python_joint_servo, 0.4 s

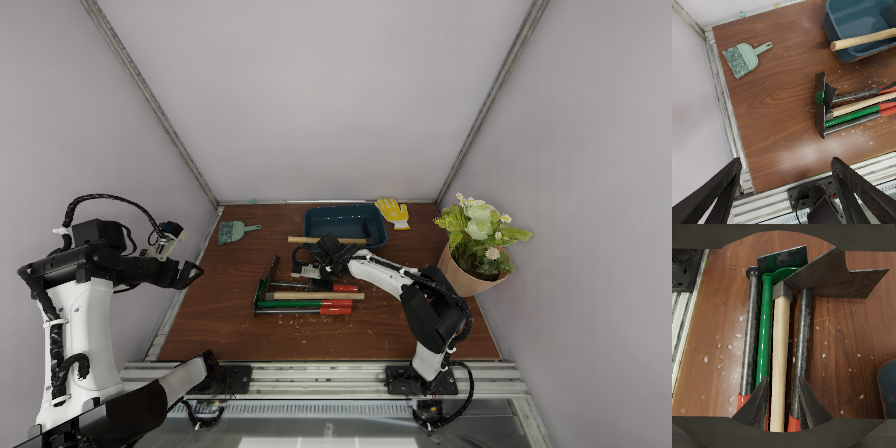R joints 41 104 73 -34 -30 -44, 264 33 93, -4 62 -78, 100 3 -3, 31. L joints 27 67 84 -82 21 39, 230 355 278, 50 -15 -85, -28 -96 0, 94. Camera -52 -63 798, 64 1 -77, 0 -100 -1
right.servo_j([0.718, 1.822, 1.273, -0.598, -0.517, -0.768])
right.gripper.move(0.031)
left.servo_j([0.470, 1.163, 1.464, -1.440, 0.373, 0.684])
left.gripper.move(0.094)

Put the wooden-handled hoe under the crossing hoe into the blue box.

right.servo_j([0.760, 1.821, 1.198, -0.419, -0.501, -0.689])
